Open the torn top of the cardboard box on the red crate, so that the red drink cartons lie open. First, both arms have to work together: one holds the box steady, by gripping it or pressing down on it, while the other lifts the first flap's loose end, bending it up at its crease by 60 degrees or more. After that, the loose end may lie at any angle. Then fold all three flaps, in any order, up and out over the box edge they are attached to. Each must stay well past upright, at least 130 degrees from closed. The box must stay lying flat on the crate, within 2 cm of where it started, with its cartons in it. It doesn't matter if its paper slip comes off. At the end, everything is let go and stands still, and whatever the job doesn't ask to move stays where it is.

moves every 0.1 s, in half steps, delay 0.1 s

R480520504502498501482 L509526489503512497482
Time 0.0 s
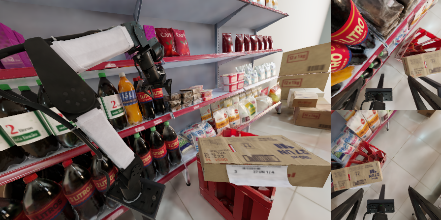C517 R630518316518588545593500463092 L492516368517588544593501462092

R458542509500496503482 L518554482504522495482
R447546510503496503490 L522564471505530494491
R444542507506498502480 L526560464508536491481
R445542506509502502481 L530560462508540491481
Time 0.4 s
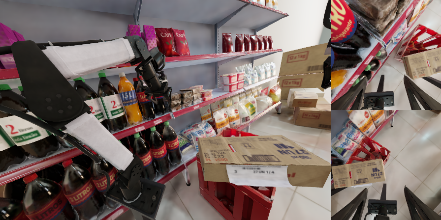C517 R623526318514589544595501468069 L493526367522587544590500456070

R448542505506502502491 L530560462506540492491
R449544507506502502481 L532562462506542492481
R450544510506502502481 L532566462508542491481
R451544508505504504490 L532562462506542490491
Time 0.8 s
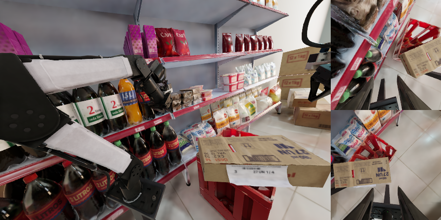C517 R613535320510588546596503472042 L497538362533584542581498441042

R450544510506504505481 L532562459506542490481
R450546510507504504481 L537562460508542491482
R451544508507504504490 L534562460508542491491
R451544508506504502481 L532562462508542491481
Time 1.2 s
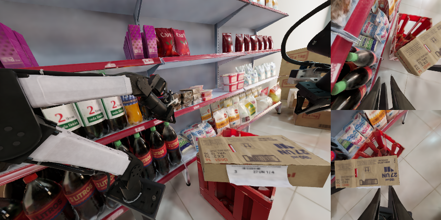C517 R603545322507588547597506476019 L502551357544581538569496427019

R451546511506504502481 L534564460508542491481
R453544509505504504495 L534560460506542490500
R453546509506506505500 L534562458506542490500
R453546512507506504500 L535564459506544490500
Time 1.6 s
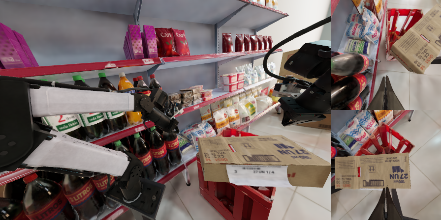C517 R593554323503587548598508479000 L506564353554578532555496416000

R454546511505504504500 L534560458508544491500
R454548511505504504500 L534564458508544491500
R453550512505504504500 L532566456505544491500
R455550509 L528564458504540493500
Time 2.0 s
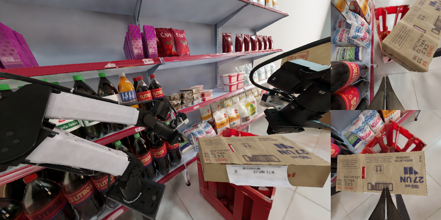C517 R584563325500586551598511482000 L510575348563574524538498408000

R474534506502506501500 L521542466502532494500
R479526509502506501500 L519532469502528494500
R481522510503506503500 L522526474504526493500
R478524510 L521528473502526494500
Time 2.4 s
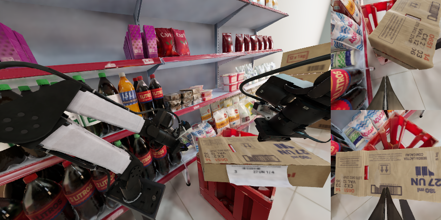C517 R578569326498586551598512483000 L513584345567572517526498403000

R484522507502504501500 L516526475502522494500
R486516507 L514518478502520494500
R489512507 L513514479501518496500
R489510507503502500500 L513512482503516497500
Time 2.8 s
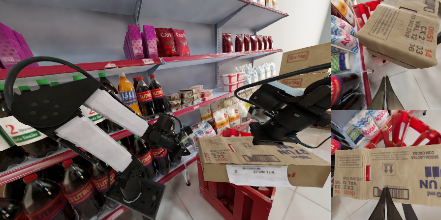C517 R574573327497586551598513483000 L514588343569571512519499402000

R491510508 L514510483504516495500
R489510507 L513512482502516494500
R492510506 L510510482501514496500
R496506505 L509504484501512496500
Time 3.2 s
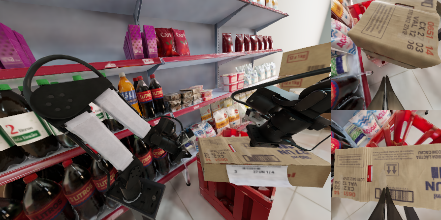C517 R572575327496586551598513484000 L515591342570570510514500401000

R500502506 L508498488501510496500
R500498506 L508494491501508496500
R500498506 L508494491501508496500
R500498506 L509494492501508496500
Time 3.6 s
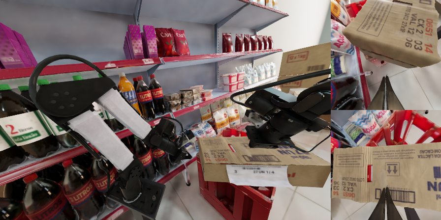C517 R572576327497586551598513484000 L515592341571570509513499401000

R500498506 L509494492501508496500
R502498504 L508496494500506497500
L505496497
L504496498
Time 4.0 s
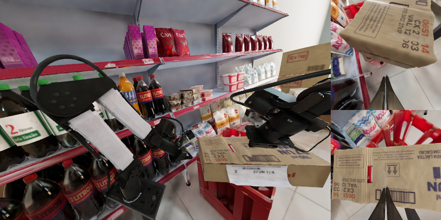C517 R572575327498586552598513483000 L516592340571570507510499401000

L503496500
L503496503
L502498504
L502498504
L502498504
L502498504
L502498504
L502498504
L502498504
L502496504
L503496503
L503496503
L503496503
L502496504
L500496503
L502498501
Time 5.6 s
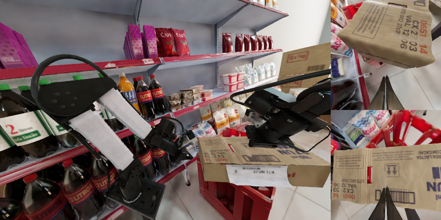C517 R572575328498585552598513483000 L516591340572569506509499400000

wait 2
R495516496 L520504501501500498500
R495528493 L536508501503502500500
R497538485498498499500 L538516501
R503534484 L527518502498498506500
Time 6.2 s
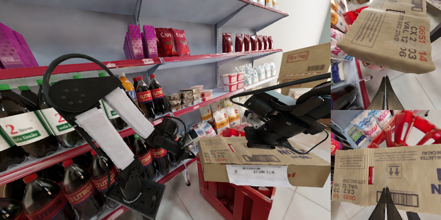C517 R571577328497585553598514484000 L521591340574568505506501400000

R502530489 L519514503496496505500
R504528493 L514512502497496503500
R505528491 L511510499497496503500
R506524492 L510510498499496504500
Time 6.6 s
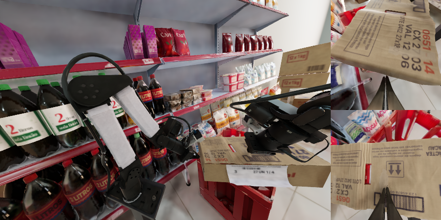C517 R571582327496585553598514485000 L525592340573568504505501400000

R505522494 L510508498499494504500
R505526491 L510508501499494504500
R506530487 L513504500
R509530484491502498500 L511502502
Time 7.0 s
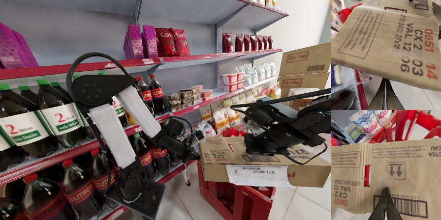C517 R570583328496583556598515485000 L525593339572570505507500400000

R508530481491502498500 L511500502
R508530481490502497500 L510498501
R510530479490502497500 L510496501
R510530479489502498500 L510496501
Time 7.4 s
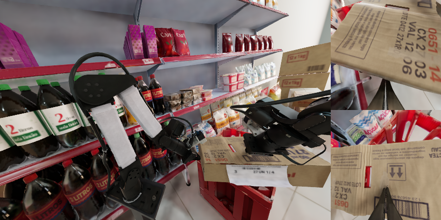C517 R570583328496582557598516485000 L526594339571570506508500400000

R510530479489502498500 L510496501
R510530479489502498500 L510496501
R508530478489500498500 L508494499
R508530478489500498500 L508494499
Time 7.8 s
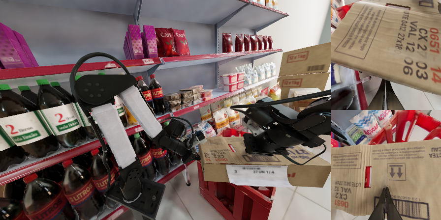C517 R570583328496582557598516485000 L526594340570571506508500400000

R508530478489500498500 L508484499
R508530478489500498500 L507472501
R508530478489500498500 L507456501
R508530478489502498500 L507442501502502491500
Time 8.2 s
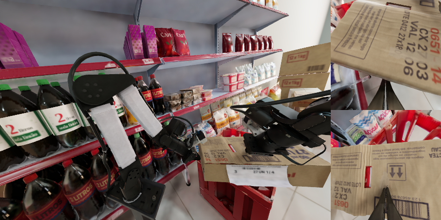C517 R570583328496582557598516485000 L526594340569572506509499400000

R510530479489502498500 L511422499503502490500
R510530479490502497500 L516406500502504491500
R510530479490500497500 L518418500503504490500
R510530479488500495500 L527418499505504488500
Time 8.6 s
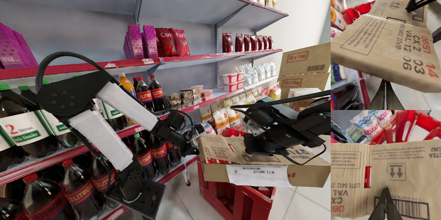C517 R570583328496582557598516485000 L525584340569573506510499400000

R508530478487500497500 L529418493501504493500
R508530478487500497500 L528420489
R508530478487500497500 L533420492
R508530478487500497500 L521446497
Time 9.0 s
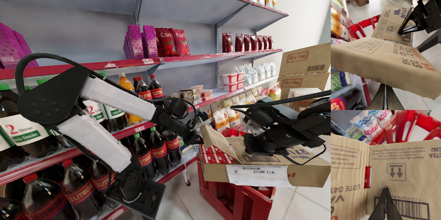C517 R570583328496582557598516485000 L532570339572570504506500400000

R510530479488500495500 L524454500
R510530479487500497500 L531456498500494503500
R508530478487500497500 L527466499500494503500
R508530478487500497500 L524480502499494504500
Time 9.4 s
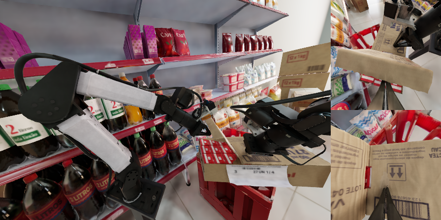C517 R570583328496582557598516485000 L539559337574567504504500400000

R508530478487500497500 L520492501498492509500
R510530479487500497500 L517496501499494507500
R508530478487500497500 L510498503500494506500
R508530478487500497500 L498508506499494507500
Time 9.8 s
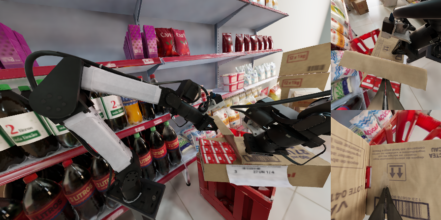C517 R570583328496582557598516485000 L544554336574567504505500400000

R508530478487500497500 L494514508501494508500
R509502471476498498500 L464518511501494508518
R507474464465496501500 L436522516502494507518
R483462452462494504500 L412514514500496506540
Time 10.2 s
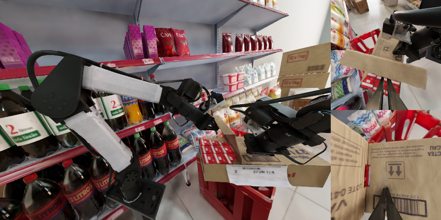C517 R571583326498586551598512484000 L544554337574568504506500400012

R458454456471494512500 L395514505500498506533
R448450471481496516500 L409516496500504506518
R442466463479498519500 L412514486500506506540
R441482449472500518500 L410512479499506507540
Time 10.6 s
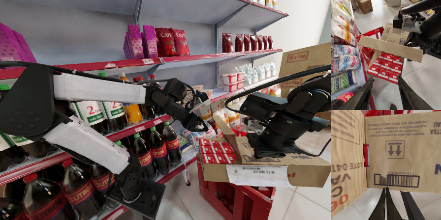C517 R568579316497595532599508485000 L531551338574567507510501400060

R453490463477502515500 L433516480498506506522
R467512477490504512500 L452516482499506504500
R478526486497504510500 L459526483496504507500
R486534483496502507500 L462528486496502507500
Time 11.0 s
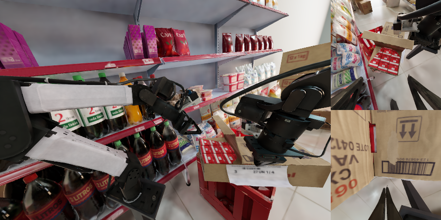C517 R562579311492597523598511485000 L522548336574567507508501400091

R499542483493502502500 L472528489498502506500
R500538494495502503500 L478534492496502507500
R500530497 L480540493497502510500
R504520501493502502500 L481538494497502510500
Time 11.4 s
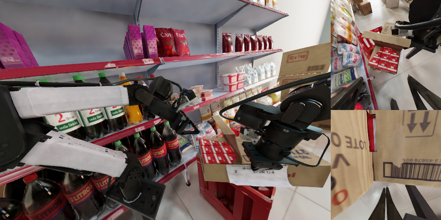C517 R561585310491597523598513484000 L520547335575566507508502400091

R503510505 L481538494497500510500
R504506511 L481538494495500509500
R501500517 L485528495496500507500
R499496523 L491514498
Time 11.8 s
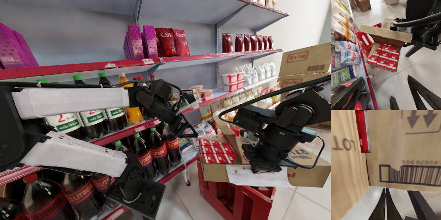C517 R562588310492598521598511483000 L519551335573568506508500400091

R496490526 L497504497
R492486528503496505500
R492482528506498505500
R492482528506498505500
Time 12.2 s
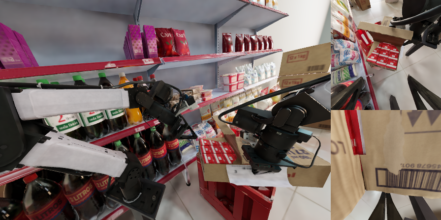C517 R563589311492598518598511483000 L518551335572569505507500400091

R495480527507500504500
R495480527507500504500
R494480529507500504500
R494480529507500504500
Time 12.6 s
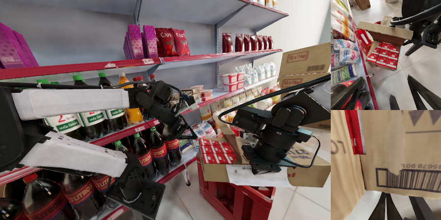C517 R563589311492598517598511483000 L518552335572569505507500400091

R495480527507500504500
R495480527509500502500
R495480527509500502500
R495482527509500502500
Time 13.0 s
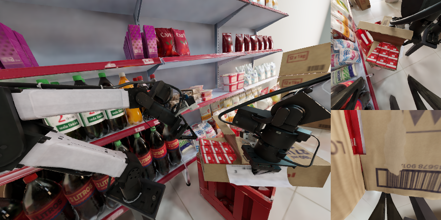C517 R563589311491598517598512483000 L518552335572569505507500400091

R495470530509500502500
R495460533509500502500
R496444536510500503500
R496434539511500502500
R498414546516502503500
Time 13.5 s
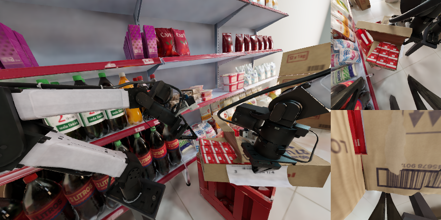C517 R563586310492599514598511484000 L518552335572569505507500400091

R499398554520502504500
R502384562533504502500
R507376572543504500500
R516380595551506496500
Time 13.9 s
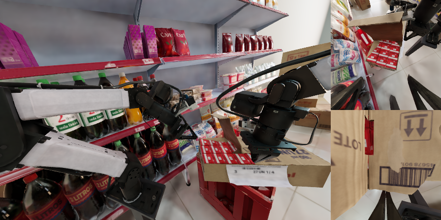C517 R562575313491598515598512483000 L518552335572569505507500400091

R526386614553506493500
R537414623549508489500
R549442615539508486500
R544470587523504485500
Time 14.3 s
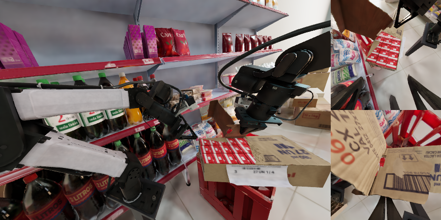C517 R564559330490591541597518484000 L518552335572569505507500400091

R528480556512500489500
R524486558512500492500
R524492570512500495500
R528498584512500495500
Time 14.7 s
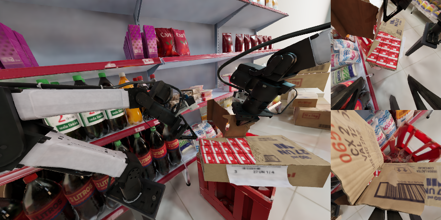C517 R568557341495587548597515483000 L518552335572569505507500400091

R522500561508500494500
R517510557504498495500
R516518564
R522528576
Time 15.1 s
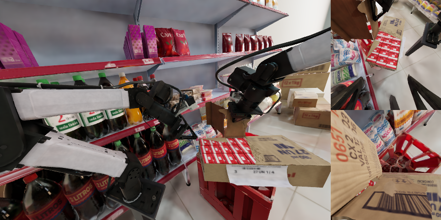C517 R571560352497585552597514483000 L518552335572569505507500400091

R514526557
R508532549
R503540552503494503500
R504550556
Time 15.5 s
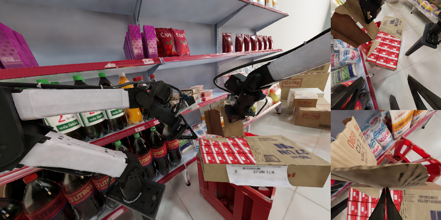C517 R574566363499585553598512482000 L518552335572569505507500400091

R505544541
R502526531
R494484492493496505500
R490464460488496505500
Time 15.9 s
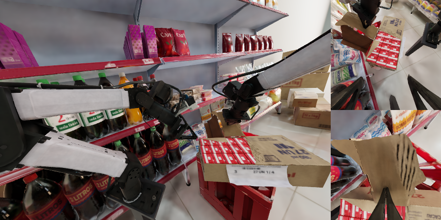C517 R575573368499585552598512483000 L518552335572569505507500400091

R493460431482496506500
R496442428485496508500
R498436425487496510500
R496452449492496509500
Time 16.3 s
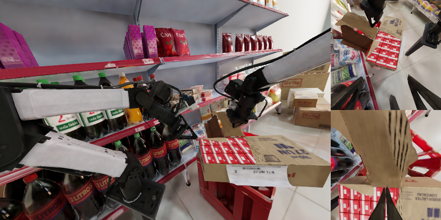C517 R577571356499592538598508482000 L518552335572569505507500400091

R498464451494496508500
R505476436486496507500
R512478415482496506500
R509484434488496505500
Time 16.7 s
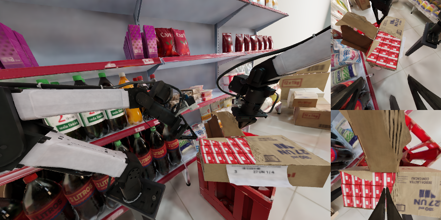C517 R578567347498595531598508483000 L518552335572569505507500400091

R510496430488496505500
R512508418485496503500
R516512401482496503500
R511504425487498502500
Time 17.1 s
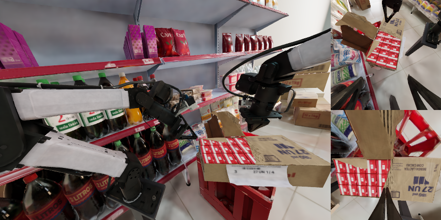C517 R580567336498597524598506483000 L518552335572569505507500400091

R510510427493498502500
R509518418
R512526405497498500500
R507516430
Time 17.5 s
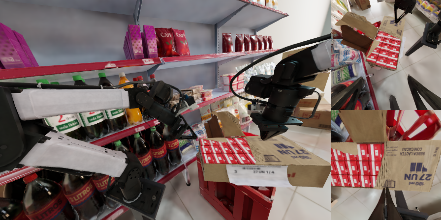C517 R582569324499598520598505483000 L518552335572569505507500400091

R501524435
R497538429497498500500
R498548416
R496558431
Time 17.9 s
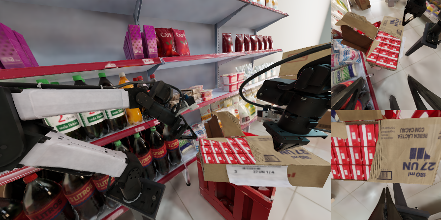C517 R583573314498598520599505484000 L518552335572569505507500400091

R498562451
R498558462
R502550476
R503540490
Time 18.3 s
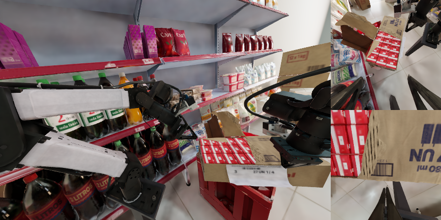C517 R583582307498598520599506485000 L518552335572569505507500400091

R504532493
R508526494494504498500
R508522497494502498500
R509520502494502498500
